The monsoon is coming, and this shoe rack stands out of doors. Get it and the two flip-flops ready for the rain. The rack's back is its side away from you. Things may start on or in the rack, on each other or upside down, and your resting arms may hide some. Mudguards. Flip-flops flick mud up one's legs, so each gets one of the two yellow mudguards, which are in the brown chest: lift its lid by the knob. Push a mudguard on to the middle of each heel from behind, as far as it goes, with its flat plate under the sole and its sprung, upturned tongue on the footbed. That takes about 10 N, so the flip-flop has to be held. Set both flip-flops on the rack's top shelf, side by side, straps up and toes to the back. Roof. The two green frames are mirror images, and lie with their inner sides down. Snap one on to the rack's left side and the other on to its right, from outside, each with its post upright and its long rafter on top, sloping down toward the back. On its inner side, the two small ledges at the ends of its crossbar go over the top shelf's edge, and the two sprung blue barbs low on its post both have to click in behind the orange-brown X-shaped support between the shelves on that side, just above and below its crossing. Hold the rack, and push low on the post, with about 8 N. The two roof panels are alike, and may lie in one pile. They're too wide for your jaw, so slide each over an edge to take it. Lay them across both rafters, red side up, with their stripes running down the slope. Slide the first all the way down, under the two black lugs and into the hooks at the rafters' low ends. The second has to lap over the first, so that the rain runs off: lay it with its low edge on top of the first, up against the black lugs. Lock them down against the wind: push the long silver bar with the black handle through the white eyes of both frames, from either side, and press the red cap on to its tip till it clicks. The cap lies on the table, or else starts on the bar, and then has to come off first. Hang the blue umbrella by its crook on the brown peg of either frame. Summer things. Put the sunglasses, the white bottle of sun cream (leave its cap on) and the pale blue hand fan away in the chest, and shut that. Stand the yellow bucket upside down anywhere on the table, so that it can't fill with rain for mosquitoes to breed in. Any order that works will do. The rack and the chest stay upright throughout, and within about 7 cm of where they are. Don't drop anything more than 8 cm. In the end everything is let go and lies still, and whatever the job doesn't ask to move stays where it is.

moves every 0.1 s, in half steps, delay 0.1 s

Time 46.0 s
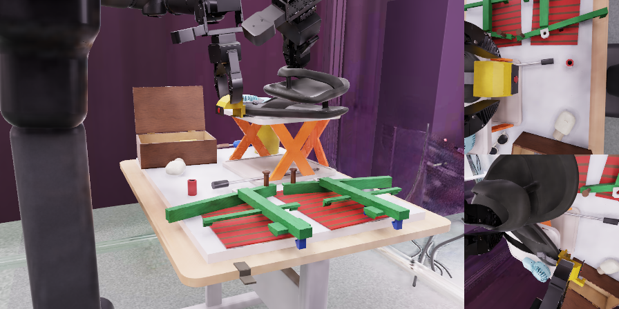C514 R539509483511571569438451561006e497468373 L502533504511599505459500591065e445461569

L496502499
L496502499
L496502499
L496502499
L496502499
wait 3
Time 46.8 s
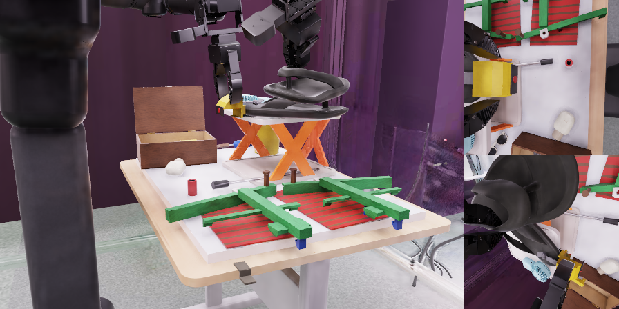C514 R539509483511571569438451561006e497468373 L501533504510599504459500591065e445461569

hold
L500500500500500500460
L500500500500500500460
L500500500500500500460
L500500500500500500460
L500500500500500500460
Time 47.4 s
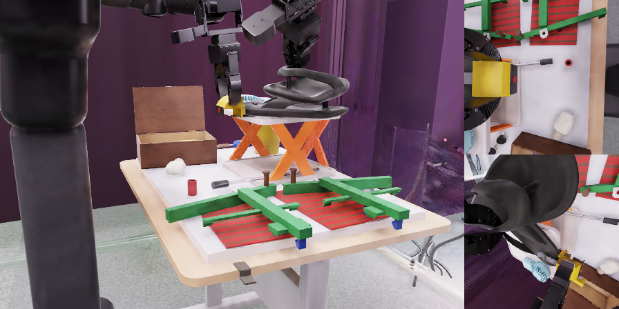C514 R539509483511571569438451561006e497468373 L501533504510599504459500591054e445461569

L500500500500500500460
R499488485 L500488500501500496490
R498478471 L502478501503500492490
R500470464 L508476496503492492490
R499468463 L511480493502484494490
